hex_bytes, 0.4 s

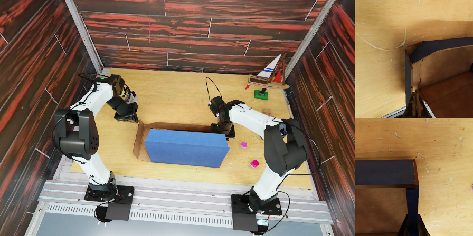R 209 817 416, 3 100 0, 100 -3 -9, 9. L -182 755 478, 43 90 -5, 90 -43 -6, 0. Camera 883, 1 84 55, 100 -1 0

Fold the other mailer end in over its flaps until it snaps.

81480587C7E07CE807FFF800800800800800800FFF
